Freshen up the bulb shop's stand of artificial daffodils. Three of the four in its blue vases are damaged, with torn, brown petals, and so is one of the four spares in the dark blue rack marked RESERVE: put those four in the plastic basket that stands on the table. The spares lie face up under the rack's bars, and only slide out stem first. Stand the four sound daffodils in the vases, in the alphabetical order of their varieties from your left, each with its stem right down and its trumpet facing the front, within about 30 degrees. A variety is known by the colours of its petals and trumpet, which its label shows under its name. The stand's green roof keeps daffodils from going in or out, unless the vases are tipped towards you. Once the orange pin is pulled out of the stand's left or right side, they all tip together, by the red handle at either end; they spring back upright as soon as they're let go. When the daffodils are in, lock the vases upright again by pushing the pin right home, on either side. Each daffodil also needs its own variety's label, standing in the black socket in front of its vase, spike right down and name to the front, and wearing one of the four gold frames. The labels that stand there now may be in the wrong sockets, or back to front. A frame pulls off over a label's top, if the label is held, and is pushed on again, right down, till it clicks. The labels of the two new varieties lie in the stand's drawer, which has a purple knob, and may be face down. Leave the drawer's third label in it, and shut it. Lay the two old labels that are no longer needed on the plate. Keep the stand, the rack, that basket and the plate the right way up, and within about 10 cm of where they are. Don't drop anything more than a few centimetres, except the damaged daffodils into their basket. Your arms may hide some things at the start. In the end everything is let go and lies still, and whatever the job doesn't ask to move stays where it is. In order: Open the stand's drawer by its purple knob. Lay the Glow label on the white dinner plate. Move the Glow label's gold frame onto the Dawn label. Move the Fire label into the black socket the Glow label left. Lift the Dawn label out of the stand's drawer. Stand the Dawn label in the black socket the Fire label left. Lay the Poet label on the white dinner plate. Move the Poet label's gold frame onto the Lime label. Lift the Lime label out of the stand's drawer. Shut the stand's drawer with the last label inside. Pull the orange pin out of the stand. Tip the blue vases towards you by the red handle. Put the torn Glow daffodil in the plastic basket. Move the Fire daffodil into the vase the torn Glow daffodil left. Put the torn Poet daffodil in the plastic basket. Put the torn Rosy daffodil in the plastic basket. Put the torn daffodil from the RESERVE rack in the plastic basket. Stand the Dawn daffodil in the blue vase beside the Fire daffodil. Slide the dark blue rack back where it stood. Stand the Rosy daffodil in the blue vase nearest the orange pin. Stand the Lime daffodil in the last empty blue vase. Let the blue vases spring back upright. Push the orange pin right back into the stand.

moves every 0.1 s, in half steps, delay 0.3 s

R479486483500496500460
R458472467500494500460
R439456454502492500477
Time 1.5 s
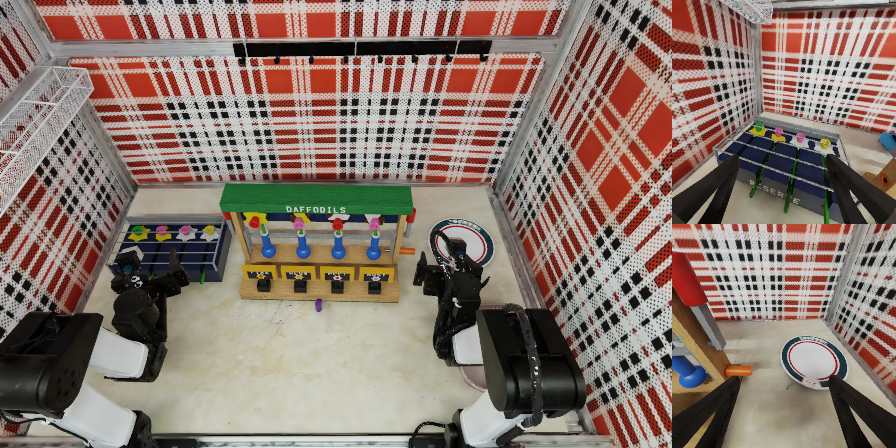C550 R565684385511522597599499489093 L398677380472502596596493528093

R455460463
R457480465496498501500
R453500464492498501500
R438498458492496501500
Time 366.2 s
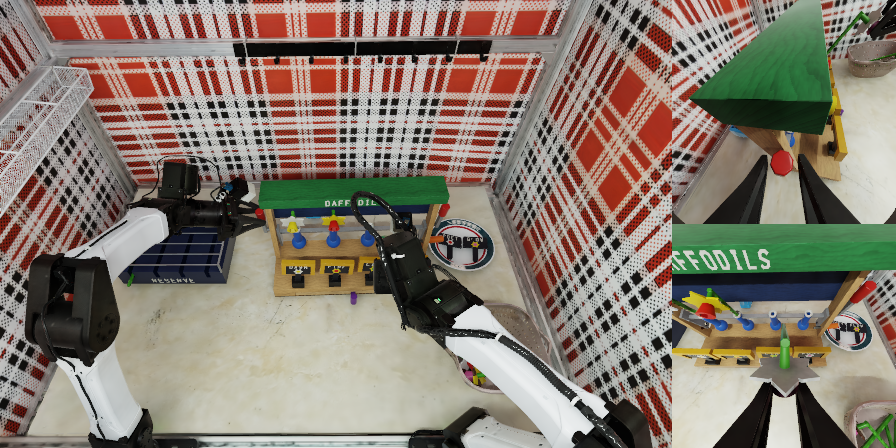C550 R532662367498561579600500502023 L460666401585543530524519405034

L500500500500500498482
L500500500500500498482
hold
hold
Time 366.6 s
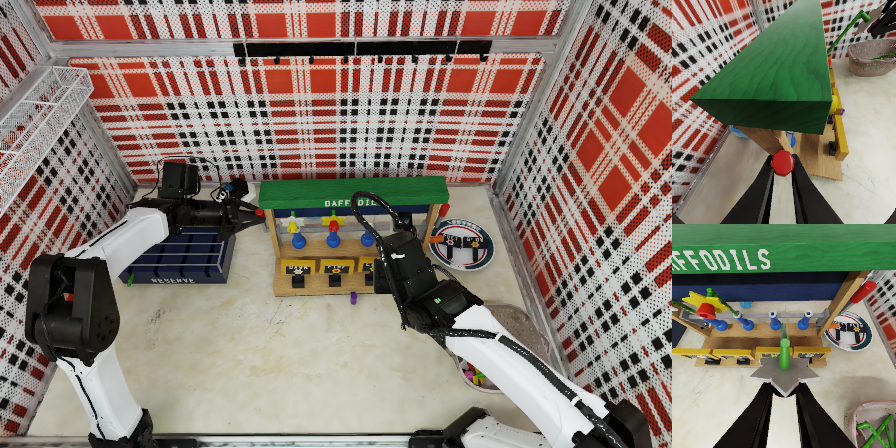C550 R532662367498561579600501502023 L460666401585543530524520405019

L488500500
L476500502500498498490
L465500500
L455500500
L443500500
L429500498
L421500500
L421500500
L427500502496494501490
L440500504496494503490
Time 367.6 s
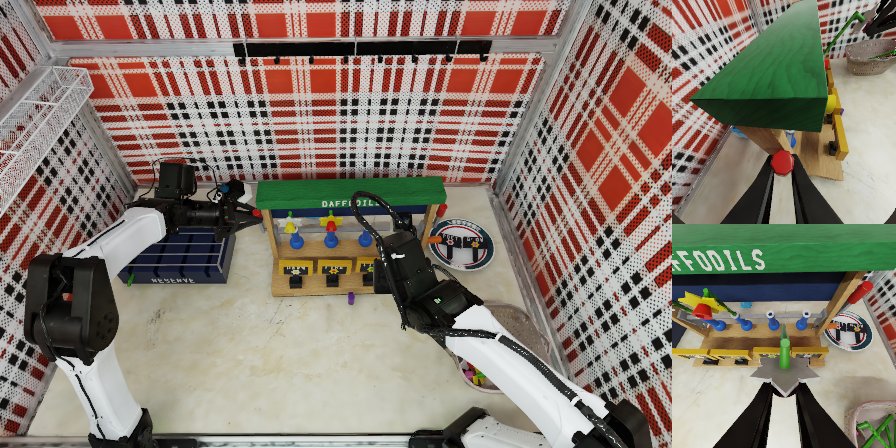C550 R532662367498561579600501502023 L456666400586542529522521405019

L444500506496492503490
L444500506496492503490
L440500506496492503490
L436498507496492503490
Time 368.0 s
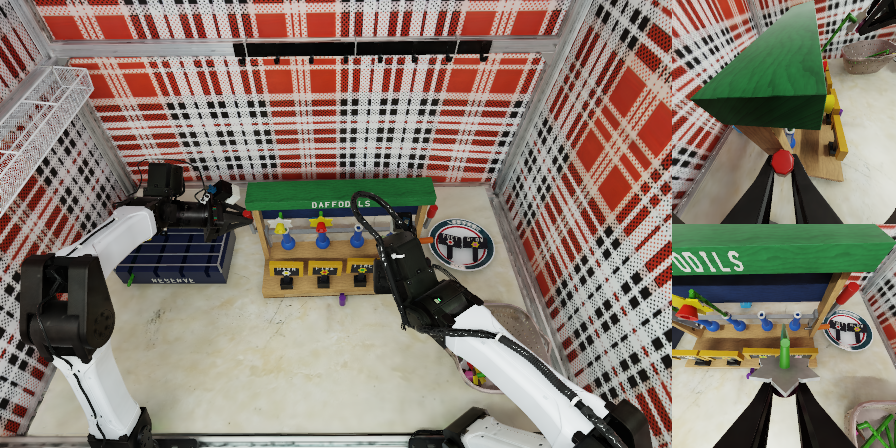C550 R532662367498561579600501502023 L452666400587541528521521404019

L434498507496492503490
L440498506496490503490
L446500507496490503490
L451500509494490503490
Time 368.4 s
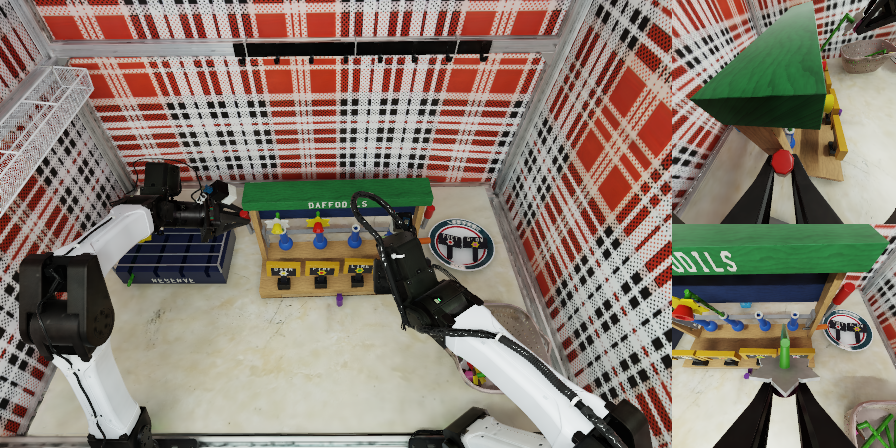C550 R532662367498561579600500502023 L450666400587541527520521404019

L453498508497490505490
L453498508496488503490
L453498508496488503490
L453500508496488503490
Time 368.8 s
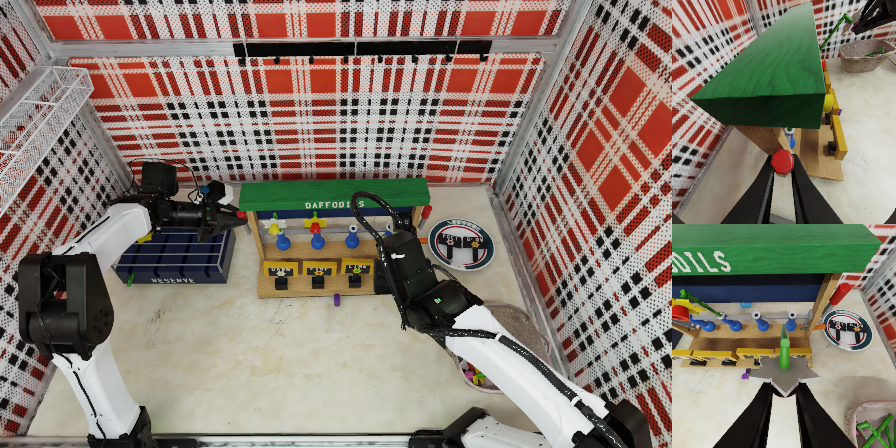C550 R532662367498561579600500502023 L449666400587541527519521404019

L453500508496488503490
R508498501 L474500504496490503490
R518498499 L492500501496490503490
R518496499 L492500503497490505490
R518496497 L499500496505490503490
R518496497 L507502491513490504490
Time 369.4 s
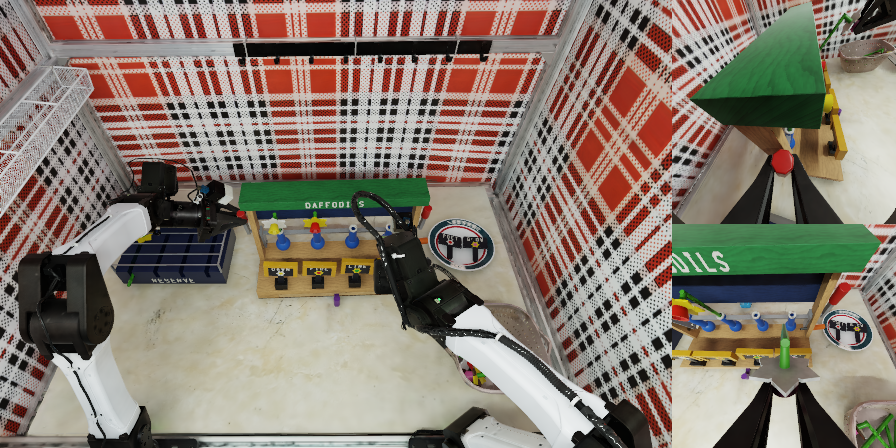C550 R533662367499561579600501501023 L449666400587541527519521404019

R514498498 L504504485525490504490
R508498499499496496490 L501506482533490504490
R498500498499496496490 L500504488523490504490
R498500500499496496490 L500504490521490504490
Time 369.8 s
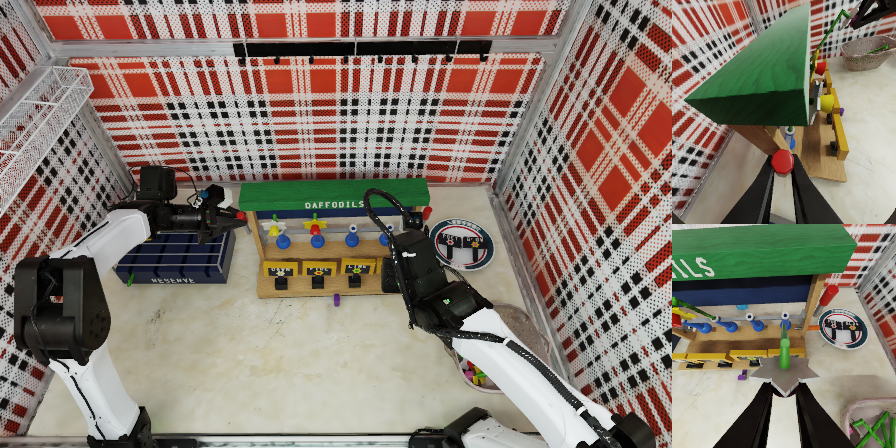C550 R537662367499561579600502499023 L449667398587538531521529407019

L500506490519492503490
L500506488523492504490
L502506487525492504490
L500508488525492504490
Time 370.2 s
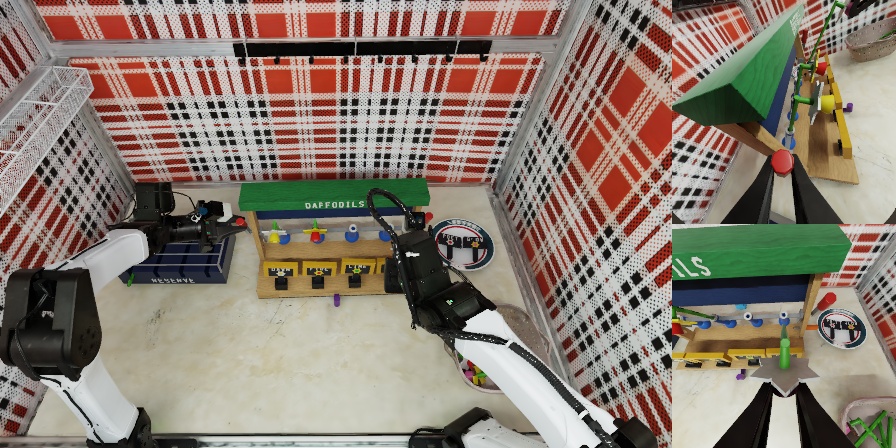C550 R537662367499561579600502500023 L450668396587533538521544413019

L502508486525494502490
L500506490519494503490
L501502494509494503490
L502500498500494502490
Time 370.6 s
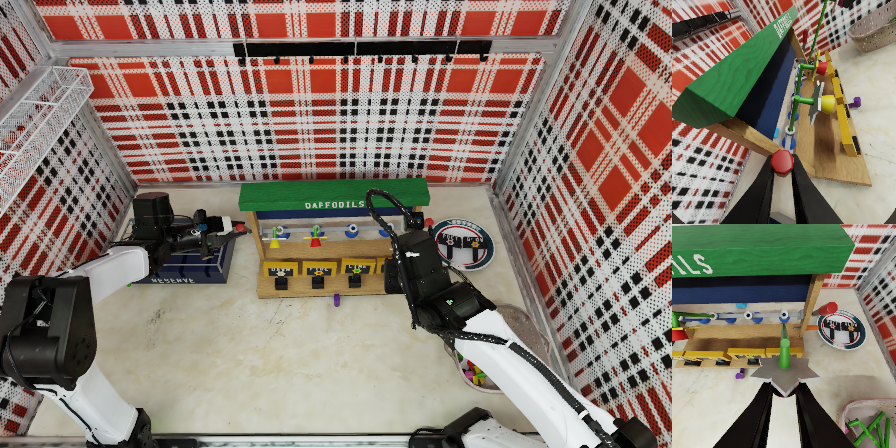C550 R537662367499561579600501501023 L450669393587527543521557421019

L500500498498494502490
L500500498498494502490
R500494512500500498490 L502500498498494502490
R501488520499498496490 L502500500496494503490
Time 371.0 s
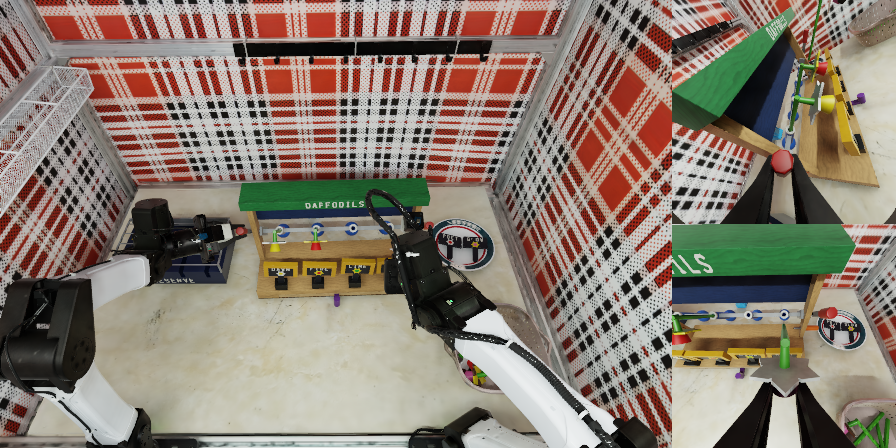C550 R537662367499561579600501501023 L450669393586525544521561424019

R500484524 L500500500496494501490
R499482518
R497488517
R497492517500498498490
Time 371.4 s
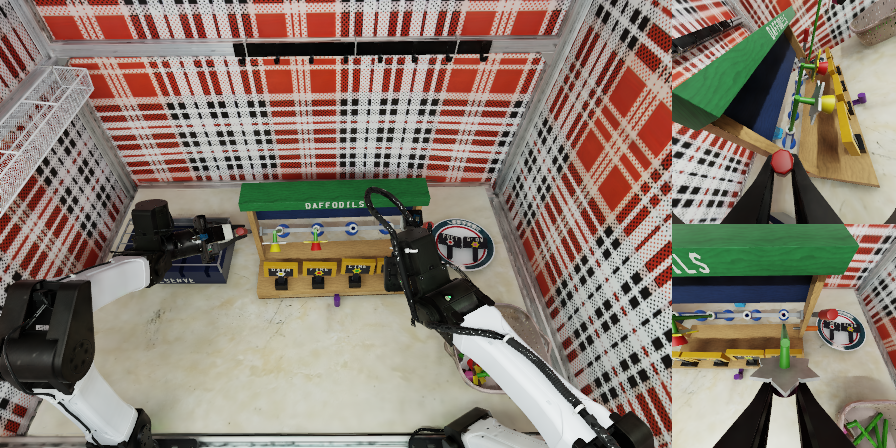C550 R537661369500562578600499501023 L450669393586525545522561424019

R497494517
R497494519
R497494519500500498490
R497494517
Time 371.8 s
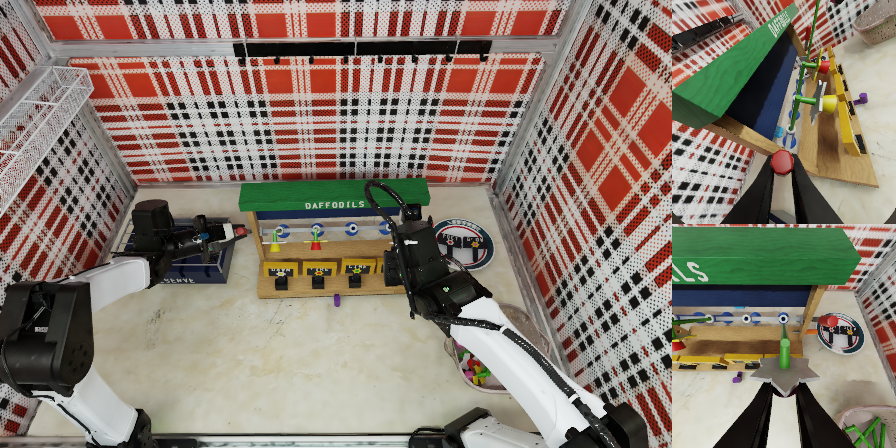C550 R537661371500563578600498502023 L450669393585526546523560424019

R496492513
R499492508
R499490506
R499490506
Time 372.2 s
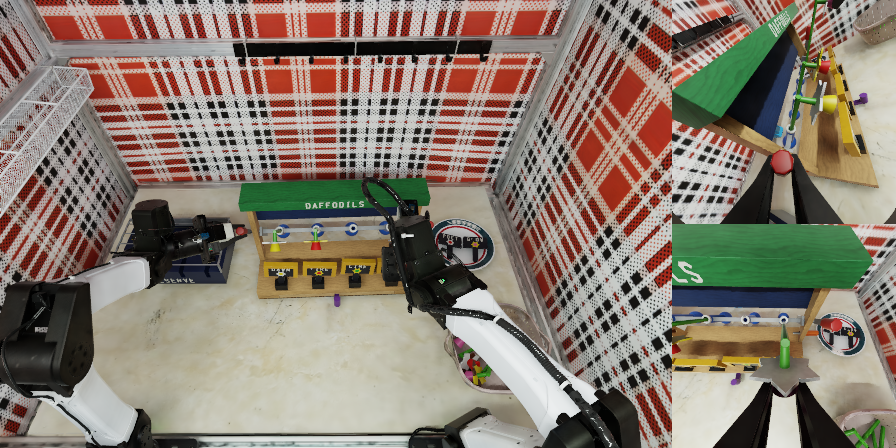C550 R536662373500564577600497503023 L450669393585526546523560424019

R499490506
R499490506
R499490506
R499494504
R500496502
hold
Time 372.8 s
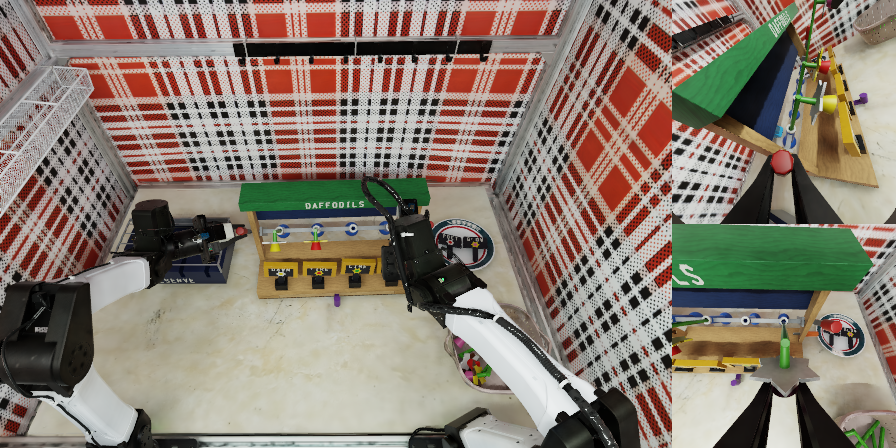C550 R536661373500564577600497503023 L450669393585526546523560424019

hold
R499498504
R499496506
R499496506
R499496504
R498498502
hold
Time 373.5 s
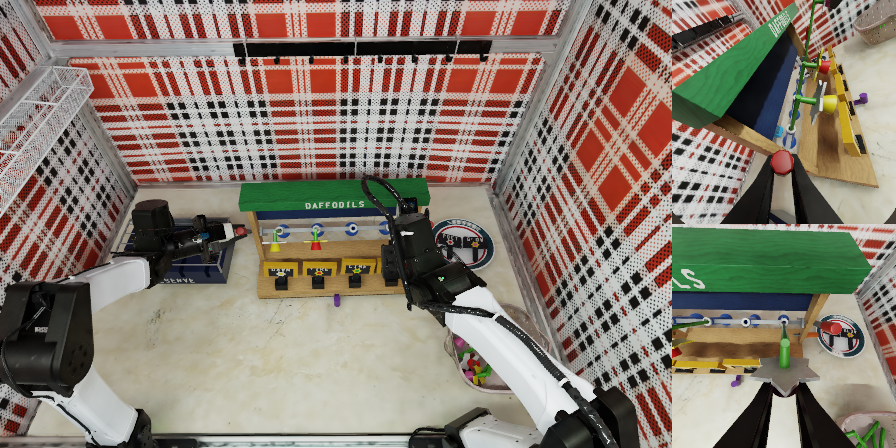C550 R536661374500564577600497502023 L450669393585526546523560424019

hold
hold
hold
hold
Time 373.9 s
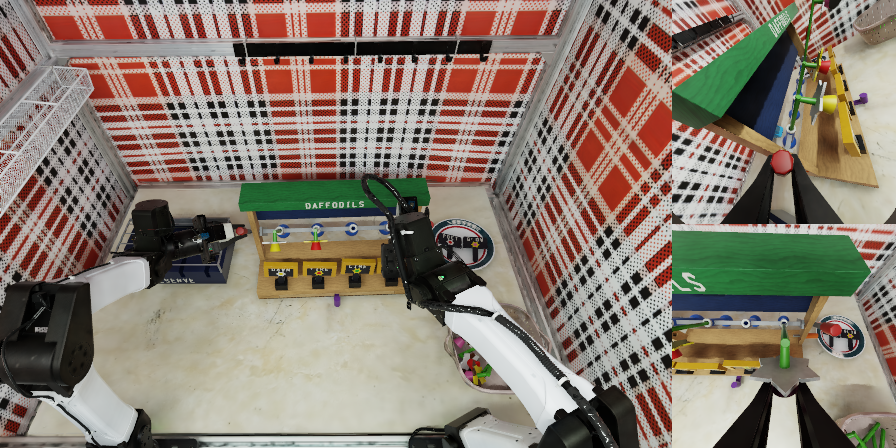C550 R536660374500563578600497502023 L450669393585526546523560424019

hold
R500504500
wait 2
R500504500
R500504500
R500504500
hold
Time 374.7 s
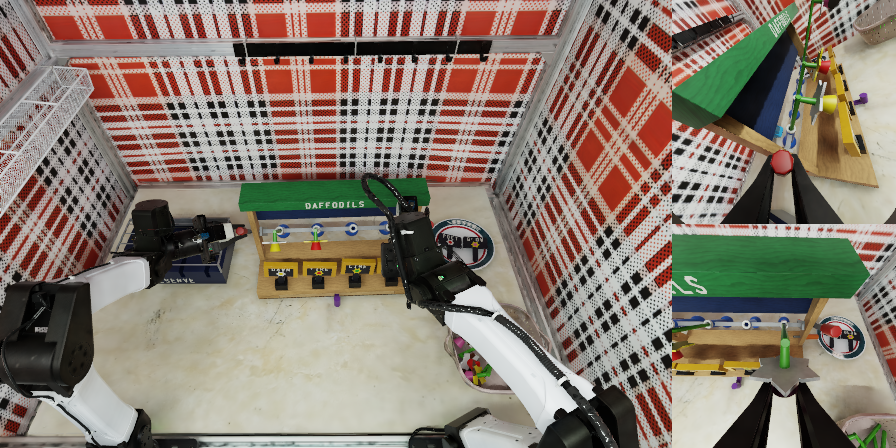C550 R536661375500563578600497502023 L450669393585526546523560424019

hold
hold
R502504498498502498490
R503504495
R503504495
R503502495
R503502495
R505502495
R506502497
R504502497
R504502497
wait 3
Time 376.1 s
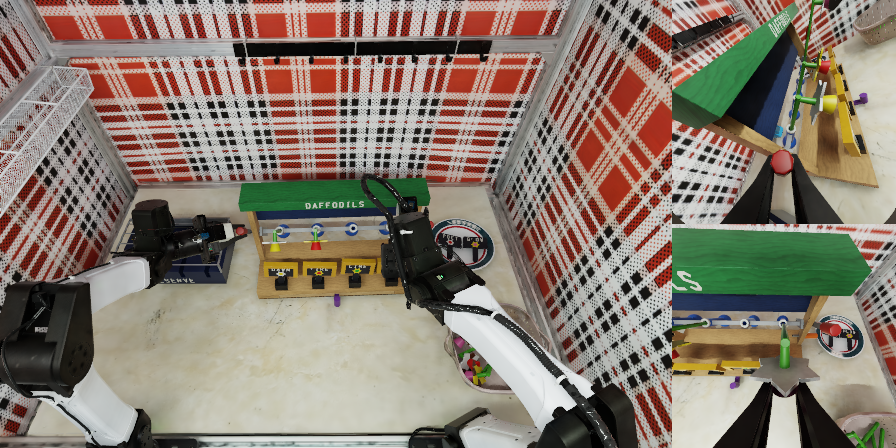C550 R537661374501564577600496502023 L450669393585526546523560424019

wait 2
R496498503
R495498505
R495500509498500500490
R496504513
R495504515
R494504513498500500490
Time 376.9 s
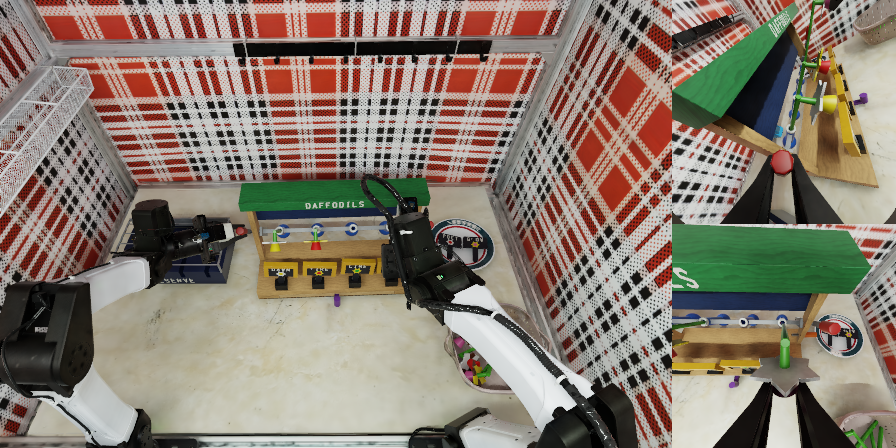C550 R537661374502564577600496501023 L450669393585526546523560424019

R494506511
R495508509
R497506505
R499506504
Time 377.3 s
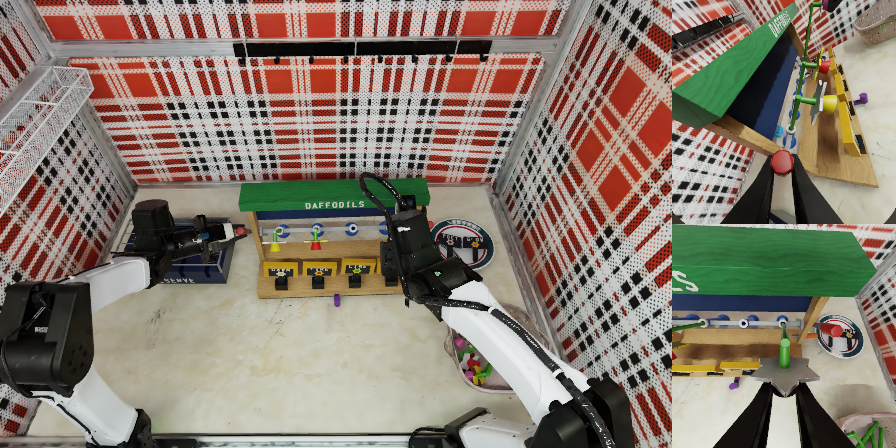C550 R536661376502565576600496501023 L450669393585526546523560424019

R499506504
R499504504
R498504502
hold
hold
